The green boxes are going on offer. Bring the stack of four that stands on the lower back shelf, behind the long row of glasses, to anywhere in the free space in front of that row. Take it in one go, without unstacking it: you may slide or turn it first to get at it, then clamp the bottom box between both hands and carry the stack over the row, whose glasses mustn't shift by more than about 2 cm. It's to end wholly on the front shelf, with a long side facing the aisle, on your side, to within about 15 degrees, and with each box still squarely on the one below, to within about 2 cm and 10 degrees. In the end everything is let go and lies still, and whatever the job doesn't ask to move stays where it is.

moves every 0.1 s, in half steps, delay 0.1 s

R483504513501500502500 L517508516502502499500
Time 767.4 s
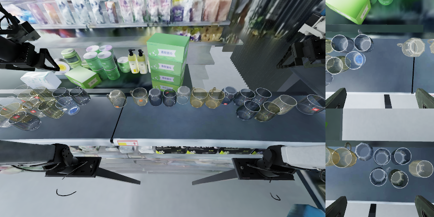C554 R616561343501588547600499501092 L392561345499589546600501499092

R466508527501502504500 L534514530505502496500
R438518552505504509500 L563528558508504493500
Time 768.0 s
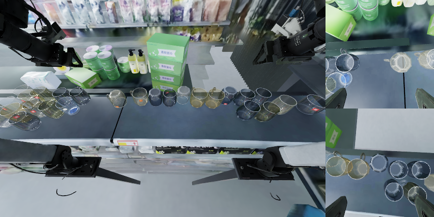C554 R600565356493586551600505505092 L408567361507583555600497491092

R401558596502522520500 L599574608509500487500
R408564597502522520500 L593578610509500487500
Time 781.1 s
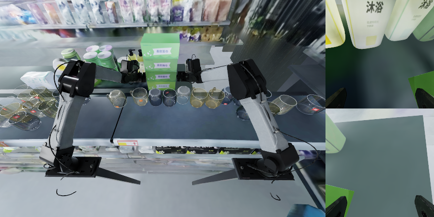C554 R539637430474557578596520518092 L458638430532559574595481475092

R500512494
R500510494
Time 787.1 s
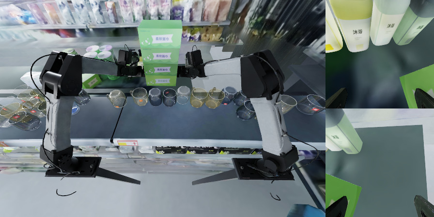C554 R535618420473559576596520519091 L462618421533560573594481473090

R290254335517424549500 L710272343516568456500
R293268326515424550500 L706284332513568454500
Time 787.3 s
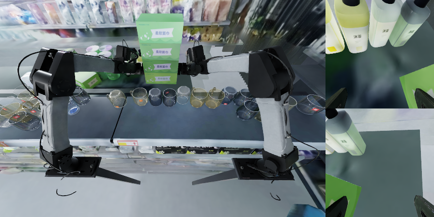C554 R536613418473558576596520519091 L463612419533560573594481473090

R297282319513424550500 L702296325512568455500
R303302309511424549500 L697316316509568453500
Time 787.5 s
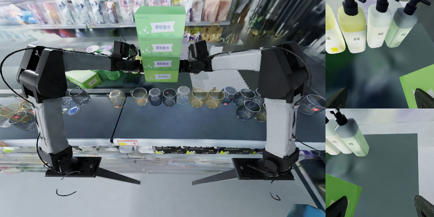C554 R536606413472557577596520520091 L463605414533559574594481473090

R308316305509422550500 L694330310509568453500
R314334303509424550500 L688350306507568452500
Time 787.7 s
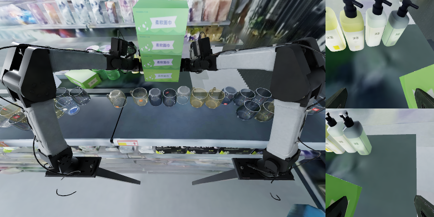C554 R537601407472557577596520520091 L464600408533558574595481473090

R320348303507424550500 L681360308507566452500
R327364307507426550500 L673374310507564454500
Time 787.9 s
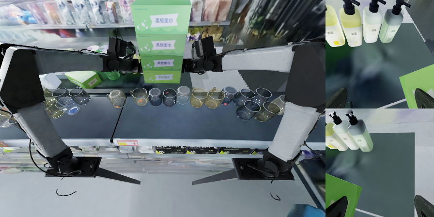C554 R538598400472557577596520520091 L465597400533559574595481474090

R334370314507428552500 L664380317507562452500
R341376318507430550500 L658386323507558452500
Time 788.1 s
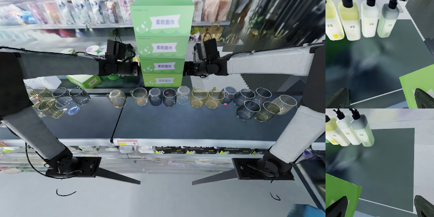C554 R538597392471558576596521521091 L466597392532559574595481474090

R347378324507432550500 L651388329507556452500
R353380329507434552500 L646390333506554450500
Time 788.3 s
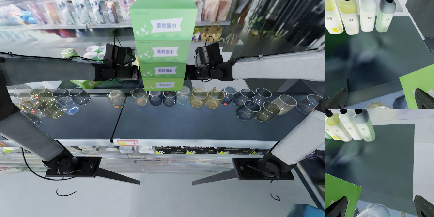C554 R539598382471559576596520521091 L467597382532560574595481475090

R356382332507436552500 L639390337506554450500
R361386335505438553500 L632394341503552449500
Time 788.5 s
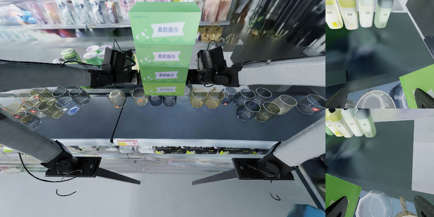C554 R540598374470558576595521521091 L467597374531560574595481475090

R366388338503438553500 L627396345503550447500
R369394343501440552500 L622400349501546448500
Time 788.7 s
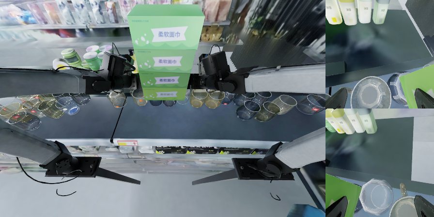C554 R540598368470558576596520522091 L468597368532559574595481475090

R375400347499444552500 L615406353499544448500
R377412353497446553500 L609416361498540446500
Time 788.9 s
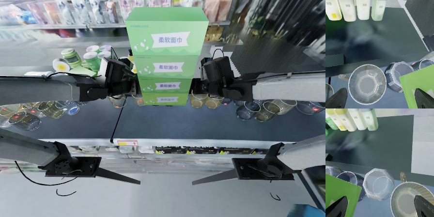C554 R541598361470557576595520522091 L468597360531559575595481475090

R382422356497450553500 L606426366498538446500
R379444369495452554500 L604446379497536447500
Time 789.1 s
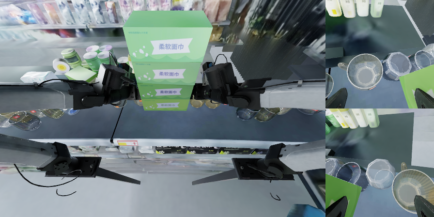C554 R541598354470557576595520523091 L468598352531558575595481475090

R380458384493456554500 L604460394496534445500
R376472406493456554500 L607474418496534445500
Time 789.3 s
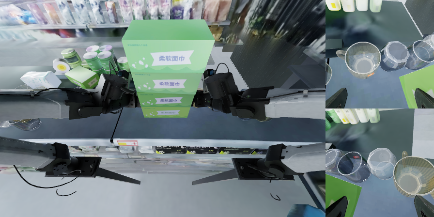C554 R541602347470557576595520523091 L468602346531558575595481475090

R372480421494456556500 L610480434496532445500
R370482441493458554500 L613482452495532447500
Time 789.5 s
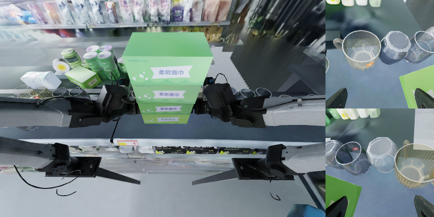C554 R541609342469555578595520523091 L469608341532556576595480475090

R364490449488456552500 L616492457491534450500
R361480454489454553500 L618484463493536448500
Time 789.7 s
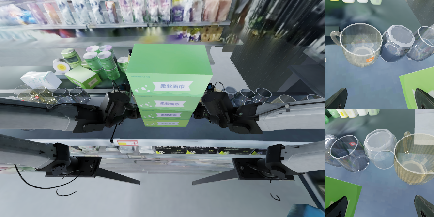C554 R541614342470556578595520522091 L469613341531557576595480476090

R358468459493454554500 L622470468495536447500
R355454462494454556500 L625456471497536447500
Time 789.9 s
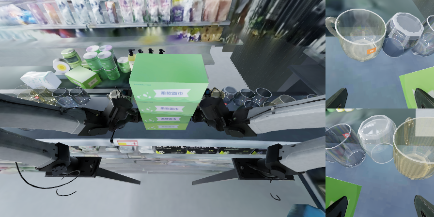C554 R541620341470557577595520522090 L468620340531558576595480477090

R354446464494454556500 L625448473497536447500
R354440464495454554500 L625442473497536449500
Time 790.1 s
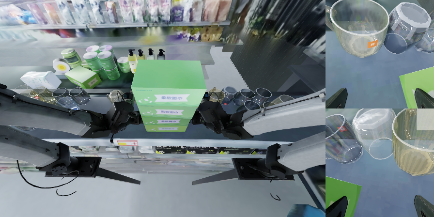C554 R541625341470557577595520522090 L469624340531558576595480477090

R354438464495454554500 L625440473497538449500
R362442466493456548500 L617444473497536455500
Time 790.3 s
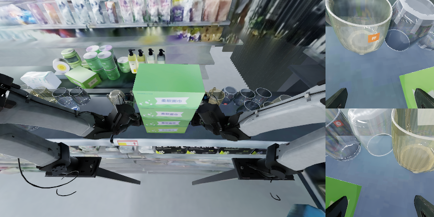C554 R541628341470557577595521522090 L468627340530558575595480477090

R371446468492456542500 L608448476496534459500
R373444467494456542500 L610440477496534459500
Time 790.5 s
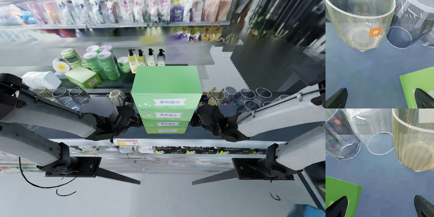C554 R541629341470557577595521522090 L468629339530558575595480477090

R373442467494456542500 L612438477496536459500
R373442467493456540500 L612436477497536461500
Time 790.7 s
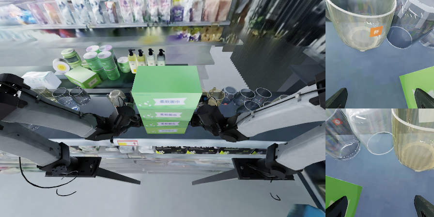C554 R541629341470556577595522521090 L468629339531558575595479478090

R373440467493456540500 L612436477497536461500
R373440467493456540500 L612436477497536461500
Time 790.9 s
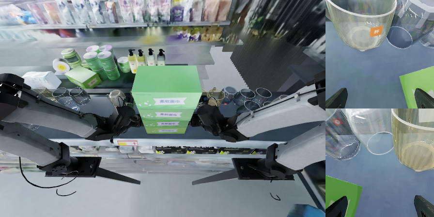C554 R541629341470556577595522521090 L468630340530558575595479478090

R373440467493456540500 L612436477497536461500
R373440467493456540500 L612436477497536461500
R373440467493456540500 L612436477497536461500
R403460475494464529500 L583454484498528471500
R430480483493474519500 L554474492497518482500
R455490490495482510500 L529484500499510490500
R480500498497490503500 L504494507501502498500
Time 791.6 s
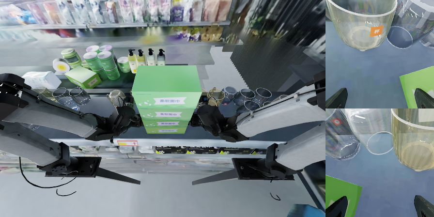C554 R541630341470557577595522521090 L468630339530558575595479478090

R503506503497498497500 L483500511504494505500
R525512507499506490500 L461506516503488511500
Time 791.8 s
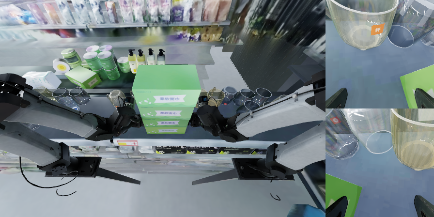C554 R541630341470557577595522521091 L468630339530559575595480478090

R539506505500504492500 L447500512503490510500
R552500501500502492500 L433494507503492510500
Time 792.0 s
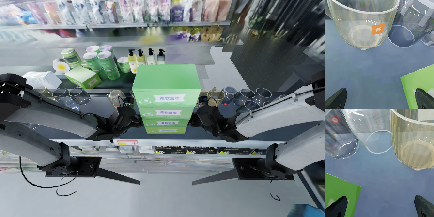C554 R541631340470558576595521521091 L468631339530559575595480478091

R572470503500502494500 L418464504502494508500
R581430513506504498500 L409430510506494505500
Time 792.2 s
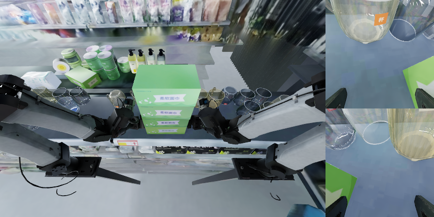C554 R545633338470561573595520523092 L465632337531561573595481476091

R575400519509504502500 L415404517509494502500
R566392518508502500500 L424400519509496502500
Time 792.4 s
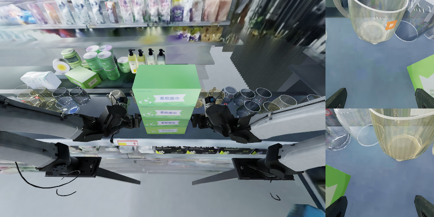C554 R552626337470561573595520523092 L459624336532562572595479476091

R555390517508502500500 L432402518507498504500
R542380523509502502500 L444392523507498502500
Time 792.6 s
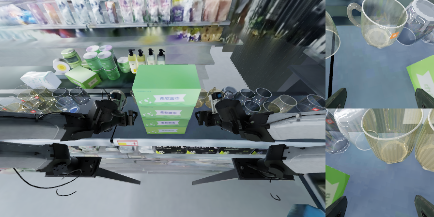C554 R557621336470564571596518523092 L454619334532564570595480475091

R526384532512502505500 L463396530510496499500
R519396534514504506500 L472406533514494498500
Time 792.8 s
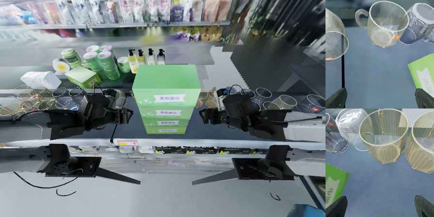C554 R559615336470564571595519524092 L452613334533564569594480473091

R516430526511504503500 L471442529513492500500
R515452523511506501500 L469464528511490503500
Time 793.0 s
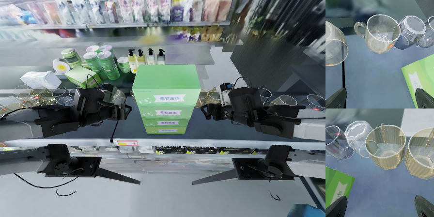C554 R559610337468562571595520525092 L452608335536563569593478472091

R516462525511508501500 L470472526510488505500
R518464524510508499500 L468474526510488505500
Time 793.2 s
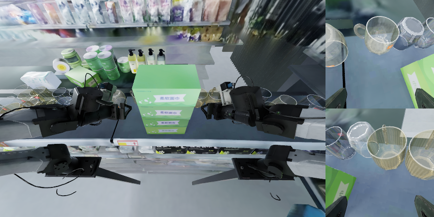C554 R559609337467562571594520526092 L452607335536563569593478471091

R518464524510510499500 L468472526509486503500
R518462524511510501500 L471472528511486503500
